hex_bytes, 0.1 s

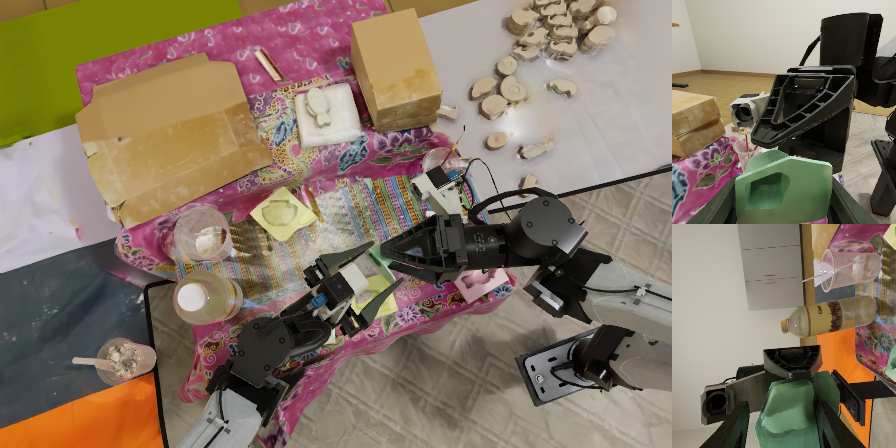R 68 626 121, -100 6 -7, 6 100 -7, 48. L 59 639 108, 81 -1 59, 59 -1 -81, 59. Camera 843, 0 97 25, 100 0 0

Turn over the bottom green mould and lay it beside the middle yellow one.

80180778F7F67FA7FE79D7F880579D7ED7E880B68B
